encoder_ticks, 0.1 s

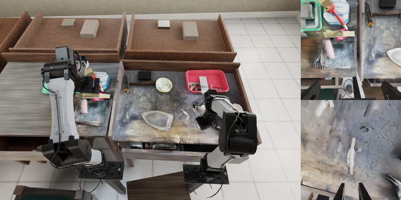R joints -3 88 48 -51 1 -29, 234 -265 39, -2 -1 -100, 43 -90 0, 22. L joints 14 77 97 -84 6 12, 273 299 306, 43 0 -90, 0 -100 0, 95. Camera -194 4 917, 56 2 -83, 4 -100 0
2009,3049,2597,1465,2057,1721,22,2203,2928,3147,1091,2117,2186,95

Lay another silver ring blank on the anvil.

2007,3052,2597,1470,2051,1721,23,2203,2928,3147,1091,2117,2186,95
